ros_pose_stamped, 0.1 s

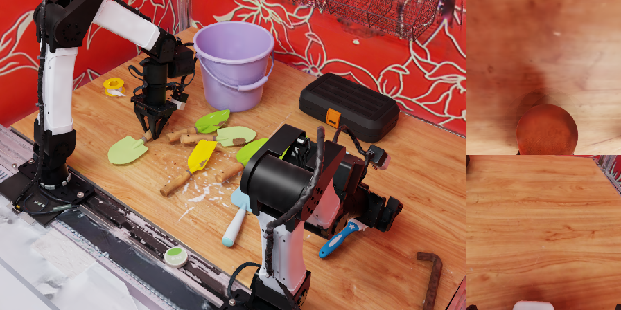R 351 -318 69, 88 -19 -44, -15 -98 13, 92. L 255 250 15, -22 -3 -97, 1 -100 3, 22. Camera -440 -563 856, 59 47 -66, 63 -78 1
right_pose: {position: {x: 0.3514, y: -0.3177, z: 0.0687}, orientation: {x: 0.848, y: -0.031, z: 0.521, w: 0.093}}
right_gripper: {position: 0.0918}
left_pose: {position: {x: 0.2547, y: 0.2496, z: 0.0154}, orientation: {x: 0.994, y: 0.004, z: -0.112, w: 0.013}}
left_gripper: {position: 0.0220}

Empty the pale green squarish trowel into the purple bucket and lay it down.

right_pose: {position: {x: 0.3515, y: -0.3177, z: 0.0688}, orientation: {x: 0.848, y: -0.031, z: 0.521, w: 0.093}}
left_pose: {position: {x: 0.2504, y: 0.2532, z: 0.0151}, orientation: {x: 0.993, y: 0.001, z: -0.121, w: 0.003}}
left_gripper: {position: 0.0111}
